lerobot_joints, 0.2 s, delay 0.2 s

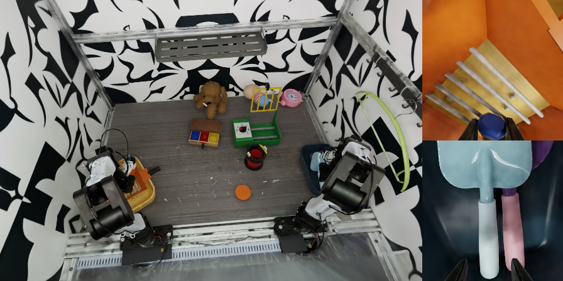R joints -42 83 47 -54 1 -33, 164 -454 60, -3 -3 -100, -15 -99 3, 40. L joints 23 80 45 -55 0 41, 190 395 61, 0 0 -100, -26 -96 0, 25. Camera -181 50 940, 56 -3 -83, -8 -100 -2
{"right_j1.pos": -41.7, "right_j2.pos": 82.6, "right_j3.pos": 47.3, "right_j4.pos": -54.3, "right_j5.pos": 1.3, "right_j6.pos": -32.7, "right_grip.pos": 47, "left_j1.pos": 22.8, "left_j2.pos": 79.6, "left_j3.pos": 45.2, "left_j4.pos": -55.1, "left_j5.pos": 0.1, "left_j6.pos": 40.9, "left_grip.pos": 29}

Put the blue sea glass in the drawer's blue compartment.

{"right_j1.pos": -41.0, "right_j2.pos": 78.2, "right_j3.pos": 58.9, "right_j4.pos": -70.0, "right_j5.pos": 1.6, "right_j6.pos": -32.2, "right_grip.pos": 48, "left_j1.pos": 22.8, "left_j2.pos": 79.6, "left_j3.pos": 45.2, "left_j4.pos": -55.1, "left_j5.pos": 0.1, "left_j6.pos": 40.9, "left_grip.pos": 24}
